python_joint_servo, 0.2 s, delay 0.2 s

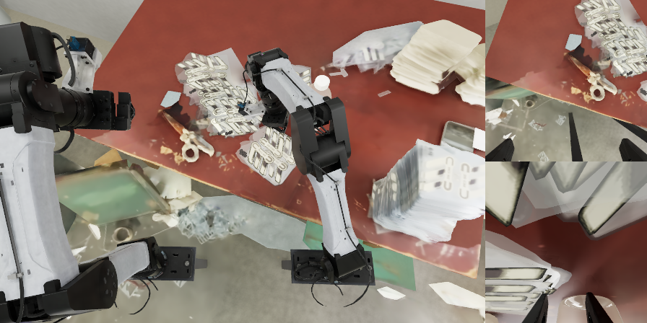R joints 23 141 118 -82 15 -52, 399 -111 26, -13 -32 -94, 97 -25 -4, 35. L joints 12 77 97 -83 6 12, 280 272 307, 46 -1 -89, -3 -100 0, 95. Camera 2 -6 807, 34 2 -94, 2 -100 -1
right.servo_j([0.393, 2.453, 2.052, -1.424, 0.256, -0.902])
right.gripper.move(0.035)
left.servo_j([0.215, 1.350, 1.689, -1.447, 0.112, 0.213])
left.gripper.move(0.095)

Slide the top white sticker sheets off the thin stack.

right.gripper.move(0.054)
